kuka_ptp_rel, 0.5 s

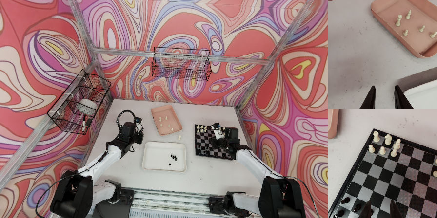R joints 4 77 40 -13 -11 -12, 345 -250 106, 63 24 -74, 34 -94 -2, 23. L joints -14 69 36 -8 0 1, 336 218 134, 73 -19 -66, -25 -97 0, 23. Camera -93 53 882, 65 3 -76, 7 -100 3

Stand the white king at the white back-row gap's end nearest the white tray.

R: PTP_REL {A1 9.73, A2 7.70, A3 9.96, A4 -7.52, A5 3.94, A6 3.60}
L: GRIP(22.7)
